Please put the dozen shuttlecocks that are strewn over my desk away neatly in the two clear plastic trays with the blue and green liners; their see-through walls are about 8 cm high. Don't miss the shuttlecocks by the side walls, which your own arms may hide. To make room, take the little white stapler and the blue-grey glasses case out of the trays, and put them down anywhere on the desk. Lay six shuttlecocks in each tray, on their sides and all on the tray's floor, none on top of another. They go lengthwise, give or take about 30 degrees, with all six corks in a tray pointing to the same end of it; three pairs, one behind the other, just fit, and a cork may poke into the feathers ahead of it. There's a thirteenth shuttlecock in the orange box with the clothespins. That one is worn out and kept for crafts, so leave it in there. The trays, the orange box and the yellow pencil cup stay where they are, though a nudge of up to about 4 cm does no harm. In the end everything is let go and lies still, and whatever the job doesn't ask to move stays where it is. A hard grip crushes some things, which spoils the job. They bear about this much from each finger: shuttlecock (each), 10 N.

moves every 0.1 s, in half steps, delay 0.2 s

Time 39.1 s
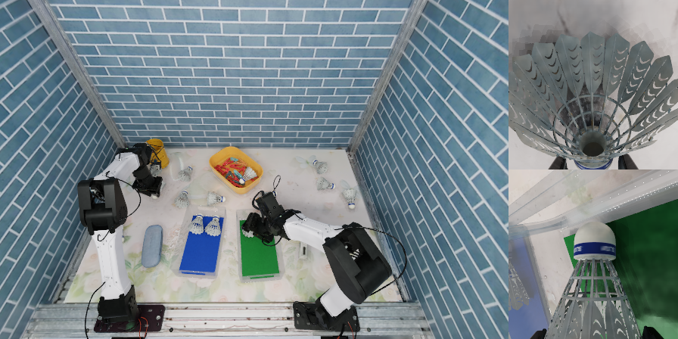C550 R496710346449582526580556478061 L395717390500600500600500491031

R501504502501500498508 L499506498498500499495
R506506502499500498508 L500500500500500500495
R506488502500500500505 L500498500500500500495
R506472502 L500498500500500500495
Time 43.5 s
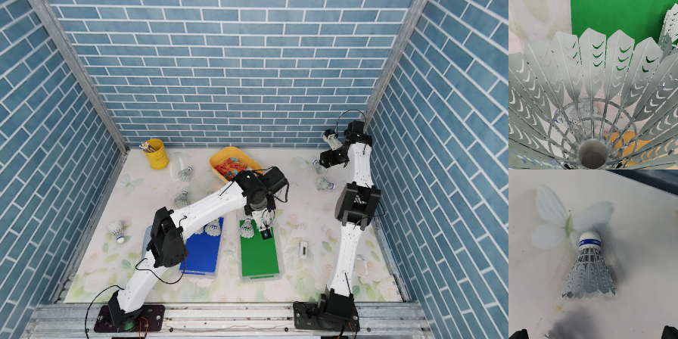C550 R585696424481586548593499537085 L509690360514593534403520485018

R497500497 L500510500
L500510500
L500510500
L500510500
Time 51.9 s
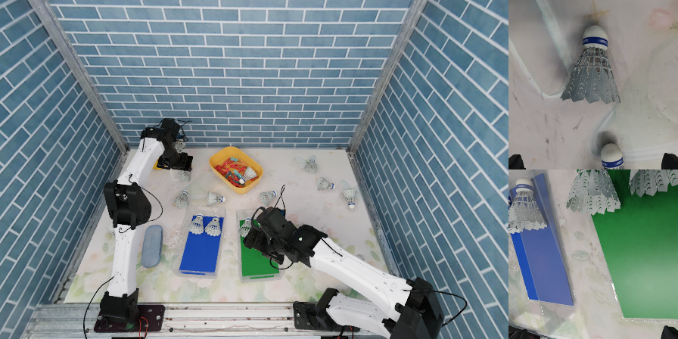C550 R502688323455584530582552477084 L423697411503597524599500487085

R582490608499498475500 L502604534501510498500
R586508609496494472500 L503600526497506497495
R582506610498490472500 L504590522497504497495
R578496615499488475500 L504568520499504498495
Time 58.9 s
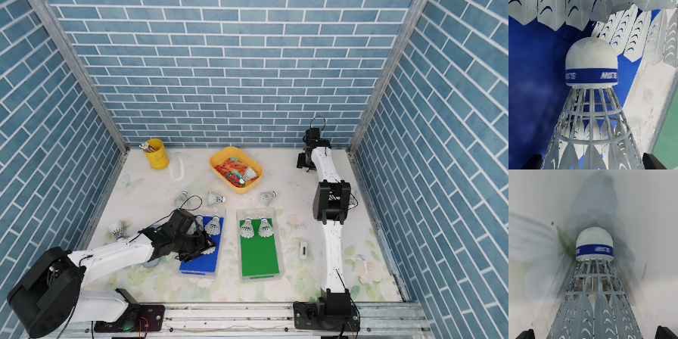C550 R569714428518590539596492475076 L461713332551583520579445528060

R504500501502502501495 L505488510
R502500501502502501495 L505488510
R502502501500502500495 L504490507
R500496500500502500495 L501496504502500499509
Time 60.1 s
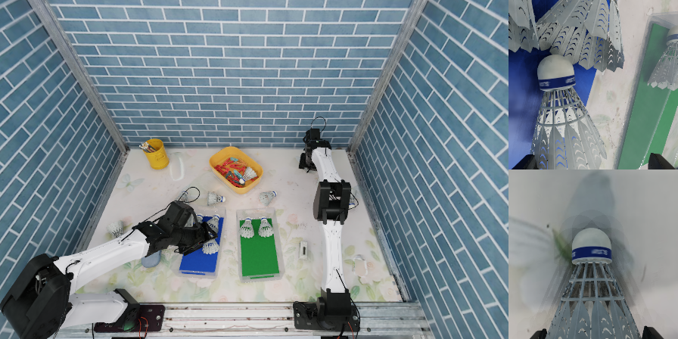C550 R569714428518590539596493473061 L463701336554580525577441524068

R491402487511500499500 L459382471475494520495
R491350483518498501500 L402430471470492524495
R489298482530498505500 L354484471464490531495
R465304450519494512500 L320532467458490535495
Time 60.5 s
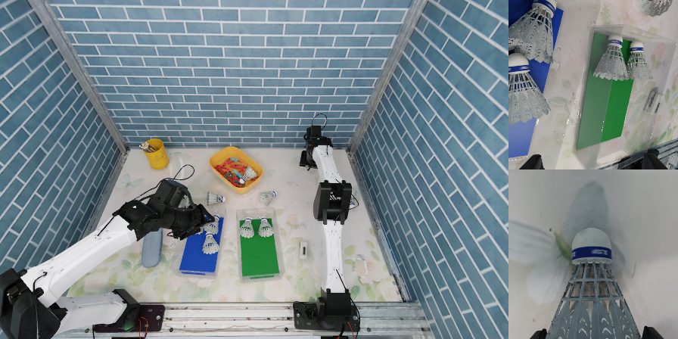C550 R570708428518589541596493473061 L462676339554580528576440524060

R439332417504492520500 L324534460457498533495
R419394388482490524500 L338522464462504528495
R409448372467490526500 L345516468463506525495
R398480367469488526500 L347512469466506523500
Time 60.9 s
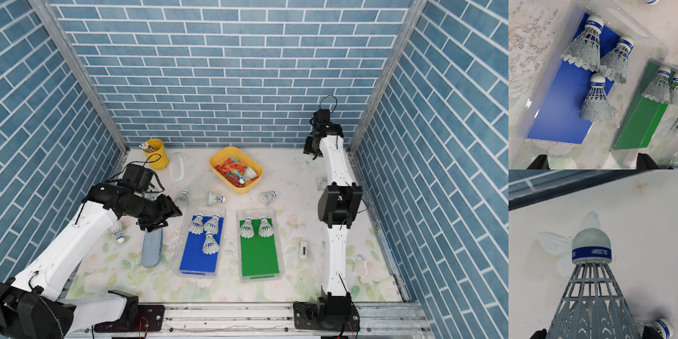C550 R567681422515586549596499472061 L433676341537590522580457543053

R399488363477488529500 L346510471466506523500
R394484351486490531500 L347508473468504524500
R389470360502492536500 L347506475468504524500
R379472361509492538500 L351518476468502524500
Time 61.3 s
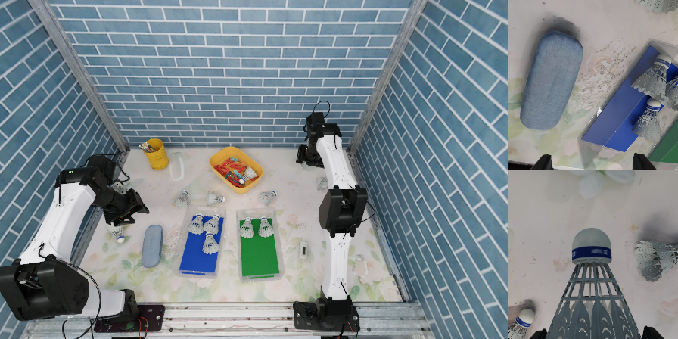C550 R555680400504595532597504476061 L406677344525596513581472552050

R374480364509490540500 L354528477468502524500
R374486364508490542500 L406572474471502521500
R376490365506492543500 L454606474474502517500
R377494359504492543500 L490606476480502511500
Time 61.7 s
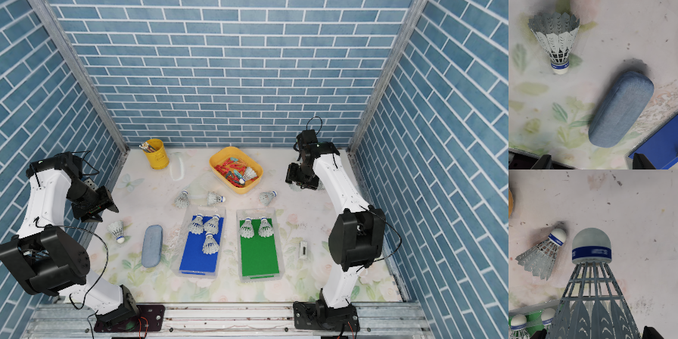C550 R541678377491595529597515479061 L382679345514599504581486557050

R378494357502494542500 L500590487487502509500
R379494353500494542500 L498552499496500507500
R381496354499496539500 L503528497496498505500
R391514363497500537500 L506514493495498503500
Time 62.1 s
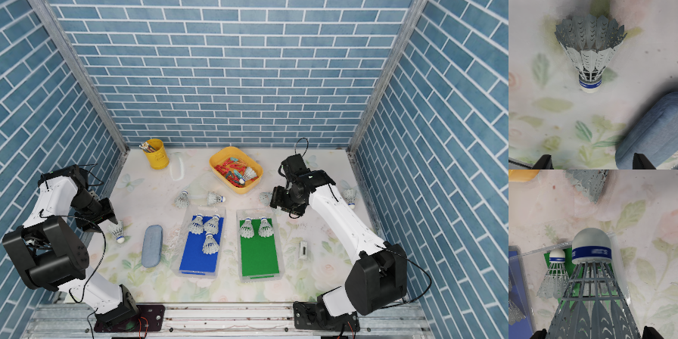C550 R521679350472592528593533485061 L375694342507600495582497558050

R399530371496502534500 L510512486492498500500
R434552422496506526500 L512512481490498499500
R460560467500508521500 L513512479489498497500
R482538505504510516500 L512510481490498497500
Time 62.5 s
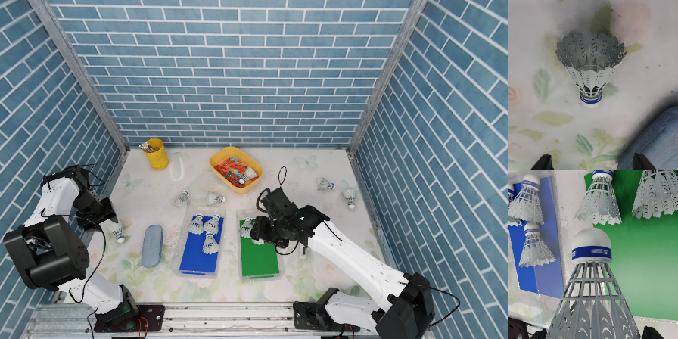C550 R504682325457587523588546490061 L374696344505600498582497558050

R484514510507506512500 L508504486492498498500
R484492510509502513500 L508502488492500498500
R488494505506500508500 L505500491
R496498501505498506500 L504500495
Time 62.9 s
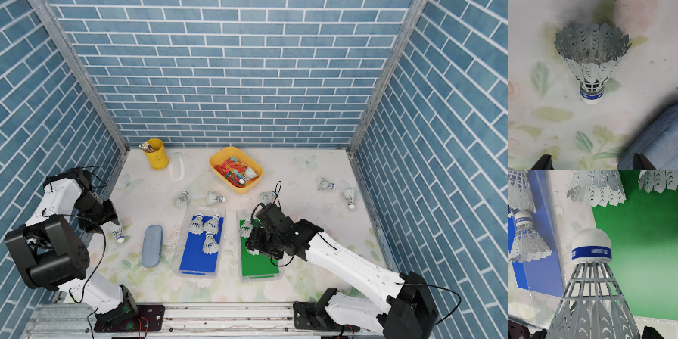C550 R501689323454586524585550485061 L375697342505600495581499558050

R497500497503498505500
hold
R499498498
R499498498
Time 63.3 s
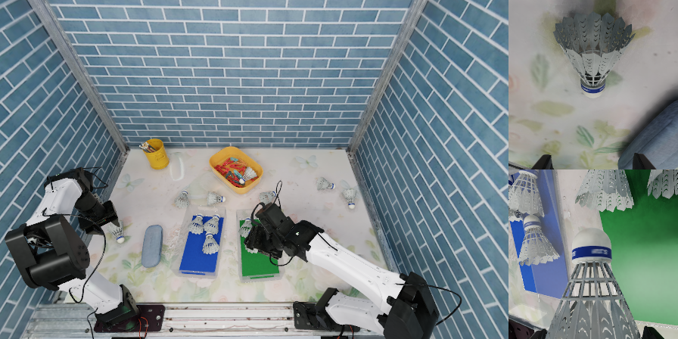C550 R501689324452584526584552486061 L376697341506600492581500558050

L499498504
R499502498 L499498504
L499498504
L497498503
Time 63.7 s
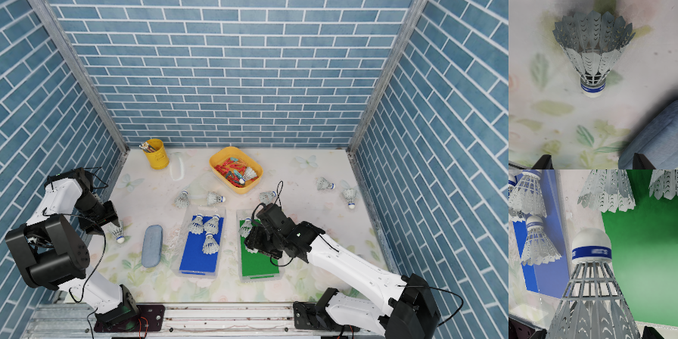C550 R501689324451583526584553486061 L376697341506599492581500558050

L497498503
L497498503
R501520502 L498516501
R501540504 L499534498502502501500
R498572512500504500500 L501568496501504502500
R493592523502506501500 L502596492501508502500
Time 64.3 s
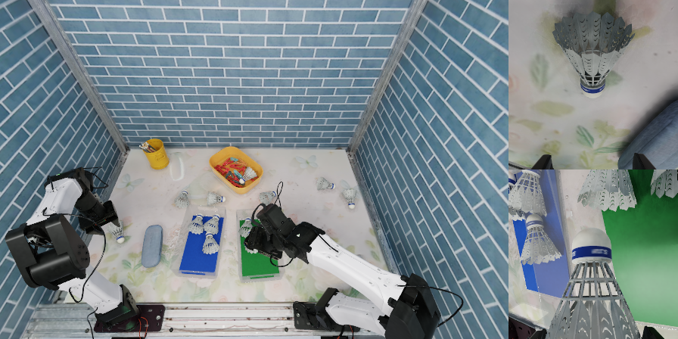C550 R501690323451583526583553486061 L376697341506600492581500558050

R486590531503506503500 L500598500503508503495
R478574537507504506500 L495592511505506504495
R470542539510504509500 L490568518509504505495
R468524536510502509500 L491554516509502505495
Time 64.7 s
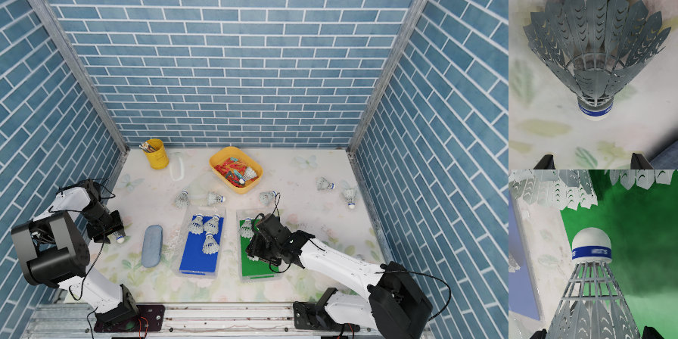C550 R502706323454586523585550484061 L378710338507599489582501557046

R475506528508502507500 L494532513507502504495
R487504515 L496520507506502502495
R494504507 L499512504504502501495
R497504503 L501510498502502501495
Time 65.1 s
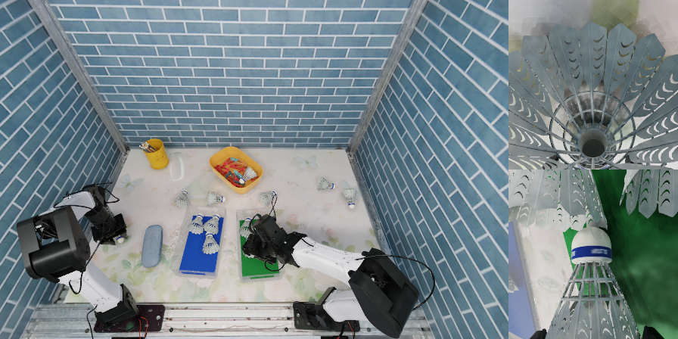C550 R498710328451583527583554485061 L377717340506599491583500556039

R499506502 L501510496500502500495
R501508502 L502510494500502500495
R501506502 L501508496500502500495
R501504502 L501506498500502500495
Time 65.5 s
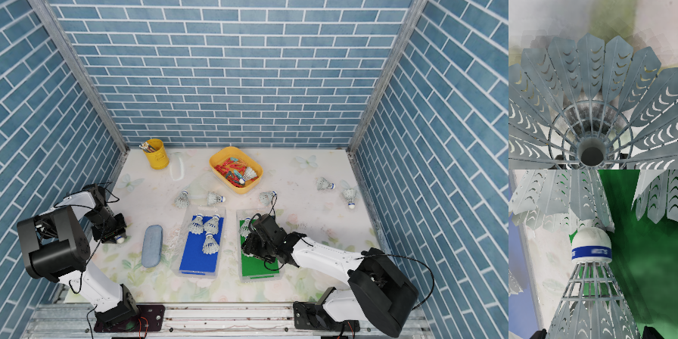C550 R497710328450582527583555486061 L376718341505600492583500556032

R504504501500502500514 L500502500502500501495
R508504502500502500508 L500500500500500500495
R506490500 L501500498500500500495
R504474499 L500498500500500500495
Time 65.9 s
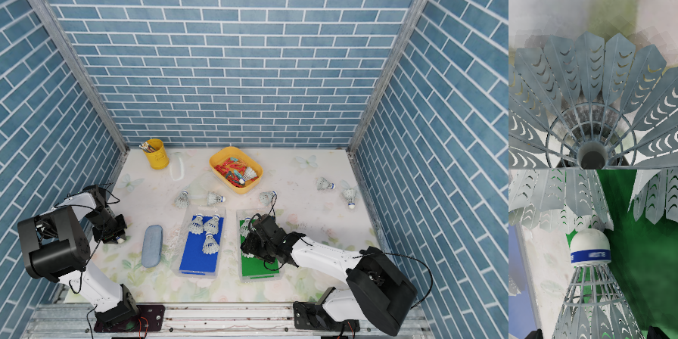C550 R497711328451583527583554485069 L376719340505600493583500555025

R504446499 L500498500500500500495
R501418502
R498386506502500501495 L498480499
R504376501499500498495 L498462499
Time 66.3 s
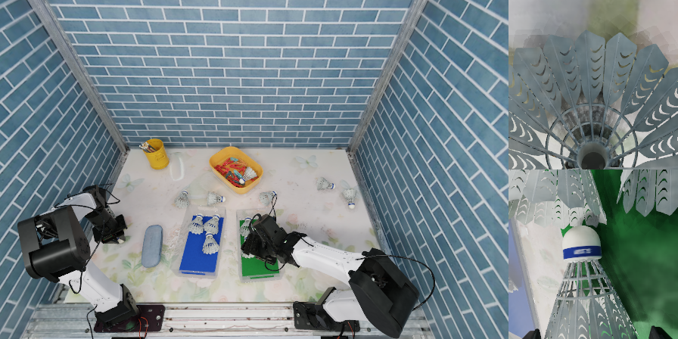C550 R498709328451583526583553484069 L376719340505600492583500555018

R535382502495498490495 L498424499
R563392504491496483495 L497388503
R610436516487492475495 L498342501506514500500
R636472520485486473495 L502316492507530496500
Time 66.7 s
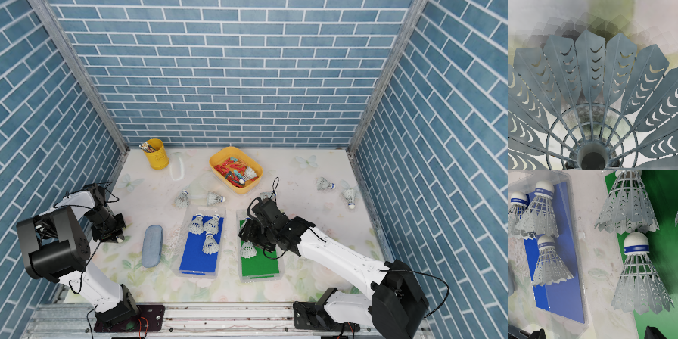C550 R497689332450581530582556485063 L376715341505599491583500555018

R652502521481482471495 L546328480509564492500
R647510517479474473495 L590352471510594488500
R637502522482468476495 L649410463512616489500
R630496524484466478495 L684452472516630488500
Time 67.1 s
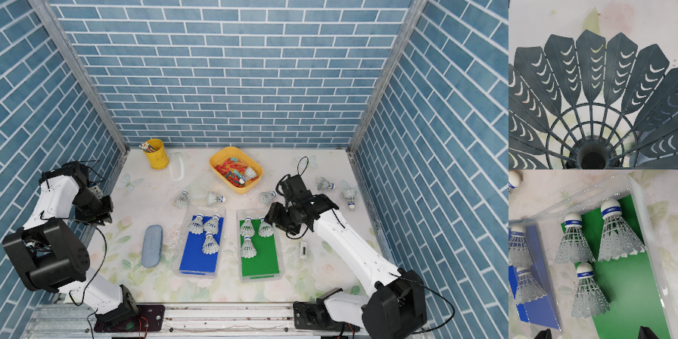C550 R520683342462588527587544477055 L376689344501600500592499539018

R628492526484466478500 L699484478523636492500
R627492528484466478500 L694498485529638494500
R631492529484468478500 L688500498536642498500
R636494528482470478500 L685494510544644501500
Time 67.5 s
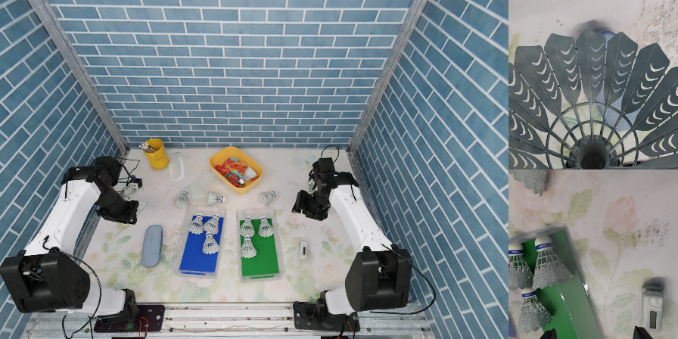C550 R543683351472594519593532480050 L405681340505600504595496470018

R638494529480470477500 L685490516549644504500
R636494528480472477500 L682488519552644509500
R636494526477474479500 L682486521556642517500
R635492524477476480500 L682488525556642521500
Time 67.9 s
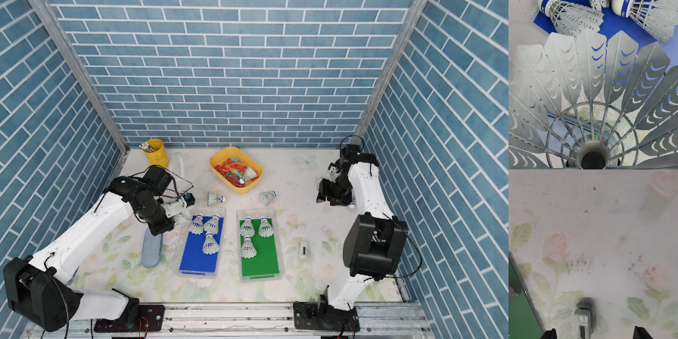C550 R567683362482598511597519485050 L436682337511599513545507411018

R633494523480478482500 L688482533558636524500
R630496520485480481500 L693474537560634524500
R597530504479480487500 L697472534560626524500
R568562495471482491500 L696474528557620527500
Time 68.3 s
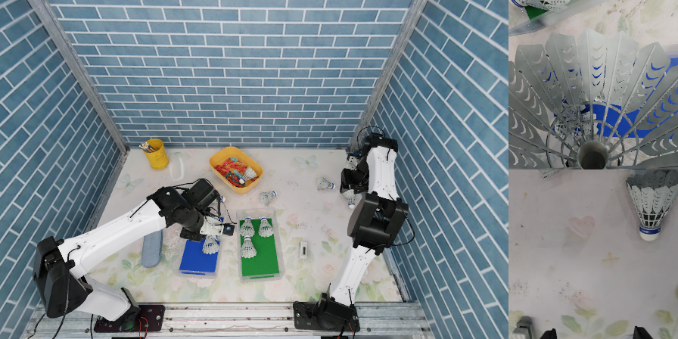C550 R592683373494600507599507491050 L466684336514596525469528409018

R529576481470484497500 L685486524552606528500
R508570480477488499500 L675498521550598528500
R498534480487492500500 L616524518539574522500
R498510487494494500500 L564542517531554516500
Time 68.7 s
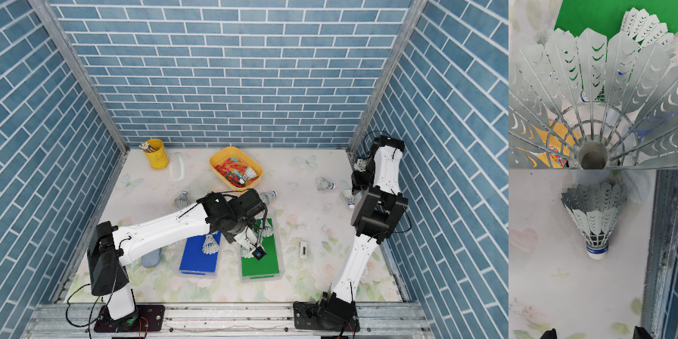C550 R604692375500600497600500495050 L497684338519591537419536454018

R498492493498494501500 L525526516520530508500
R494492492498494501500 L514508517512516502500
R493492489497494503500 L518490516510508495500
R493492489497496503500 L515492513506504493500
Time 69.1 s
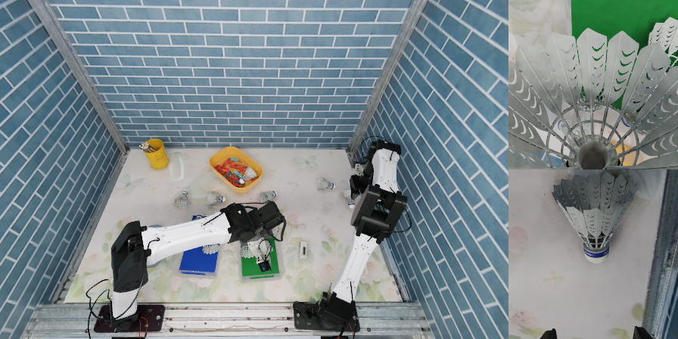C550 R604696374500600495600500496050 L507690338521588542406530483018

R493492489495496503500 L512494510504502495500
R493492489 L510496507
R494492492 L507496504
R497494497 L505498504
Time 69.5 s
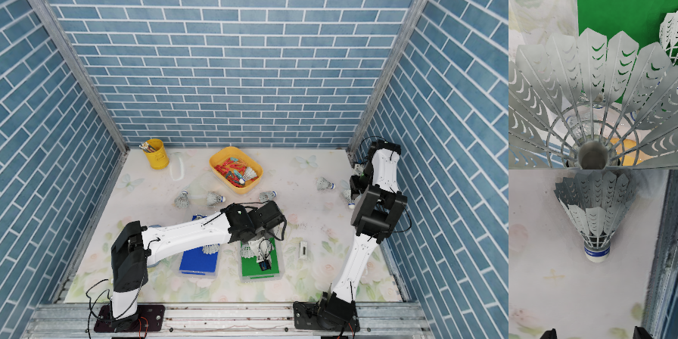C550 R604696374500600494600500498050 L509690339523587544406531487018

R498496499 L503498503
hold
hold
hold
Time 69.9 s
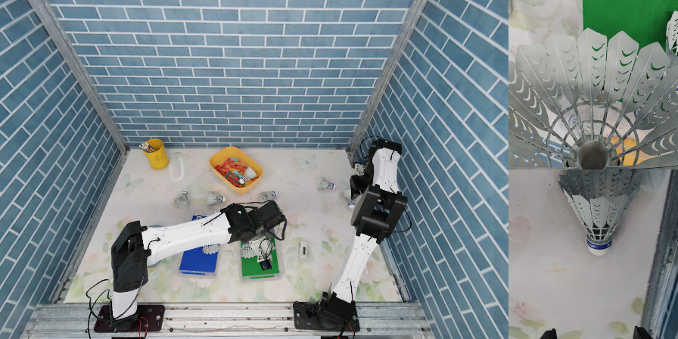C550 R604695373499600493600501498050 L509689339524587544406532487018

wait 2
R500520506 L503516509
R503538509 L506532516
R506574516 L510562528
R509606519500498500500 L513588533
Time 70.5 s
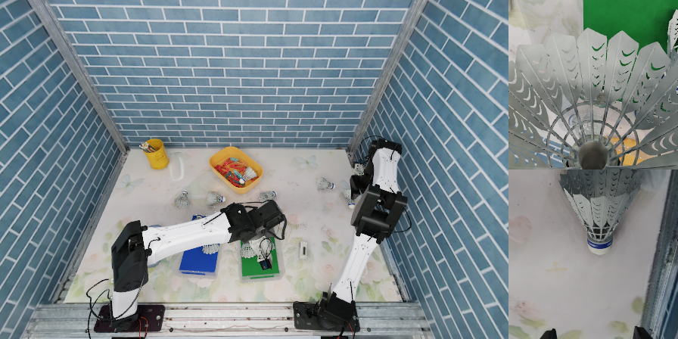C550 R604695373499600493600501498050 L509689339524587544406532487018

R510614522500498500495 L514596531
R511608526502498499495 L517588526
R511582526505498497495 L519562520
R508564521505500497495 L519542514500502494500
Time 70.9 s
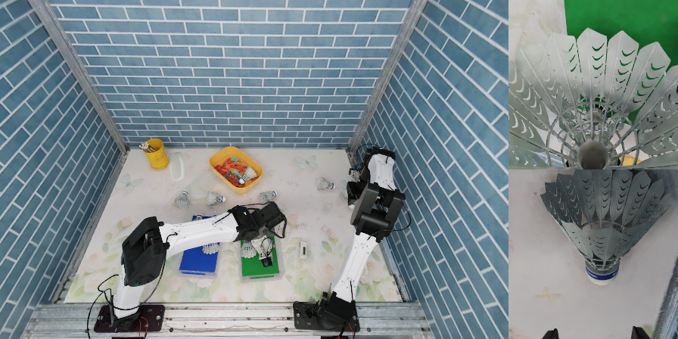C550 R604707374498600491600502499046 L510703346521587545406530485018

R506542514505500497495 L513524506500502494500
R503530509502500499495 L507516498
R501522504500500500495 L502512494
R500520500500500500495 L500510494
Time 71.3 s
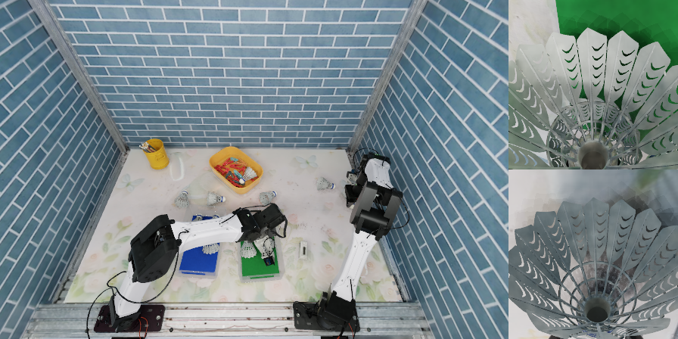C550 R605715377499600493600501499039 L513708349523586546407533485018

R500520500500500500495 L496512493
R500520500499500502495 L496510493
R501516498498500501495 L497508495
R501512498498500501495
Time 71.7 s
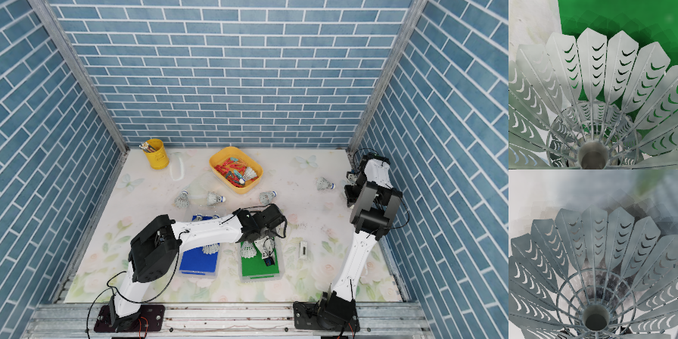C550 R605716377500600494600500499032 L513709348524586545407533486018

R501506498498500499495 L501500496500500500521
R501502498500500500495 L501500496500500500521
R500500500500500500495 L501486496500500500511
R501498498500500500495 L501472496
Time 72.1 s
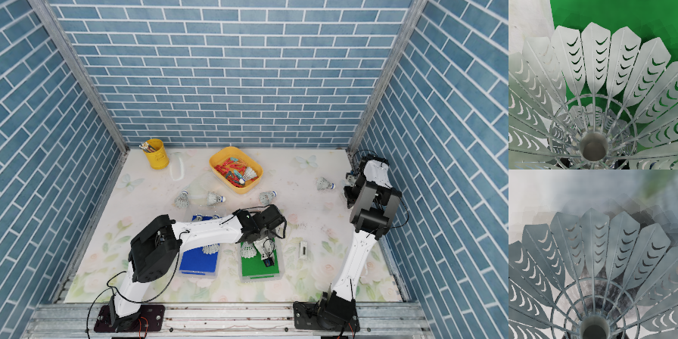C550 R605717377499600493600501499025 L513710348524586544407533486032

R501498498500500500495 L501444496
L502414499
R501478498 L504376499496488493510
R501458498 L497352495491474489510
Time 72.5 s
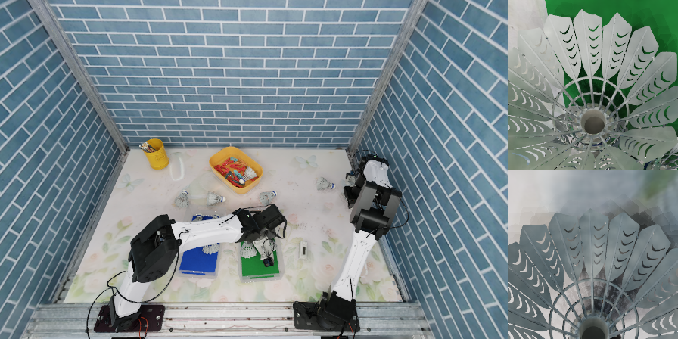C550 R605718377499600493600501500018 L512708348523587544406532486038

R501414498 L468346503479446479506
R502374501 L436356510468426474500
R491324495513482500500 L383410530458406473500
R474300482519464499500 L347448544454396472500
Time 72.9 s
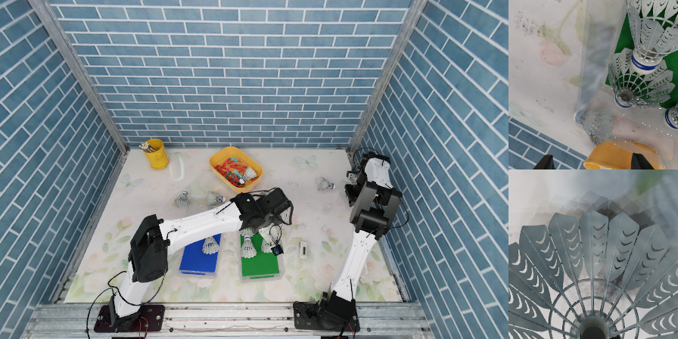C550 R606712378500600494600500500018 L515688350525586544412540473048

R407342453508440509500 L333476548453386469500
R348376442504422516500 L339484548456380466500
R298428437506404516500 L355484546461376463500
R282468441514394517500 L362480544463372462500
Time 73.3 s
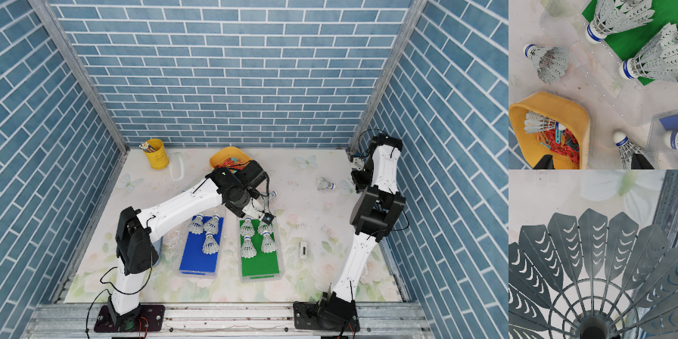C550 R602689378501600501599498517018 L493682361515592537446539425048

R292486450527388514500 L363478545465370464500
R306486471542386513500 L363474545466368467500
R308484484552382509500 L365470547469366470500
R305484488554378508500 L369474553473366473500
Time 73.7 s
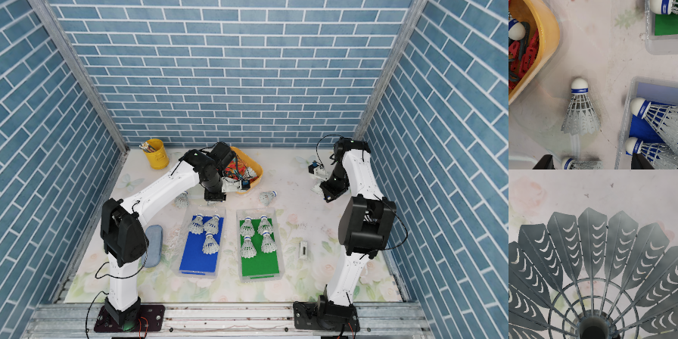C550 R567686365493600497574507567018 L468683373508596527510526404048

R303486487555376506500 L368492550471370479500
R302486486556376502500 L365504547468374482500
R300482484557378498500 L370514543470380487500
R303476483560382495500 L378520537474384490500
